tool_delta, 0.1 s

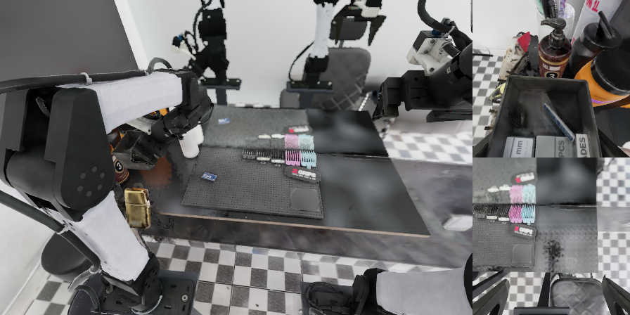R 304 252 328, 5 88 47, 99 0 -11, 92. L -266 376 402, -80 58 16, 15 -7 99, 82. Camera 559, -3 73 68, 100 5 0

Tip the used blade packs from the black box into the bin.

R500500500 L523463517508501504486
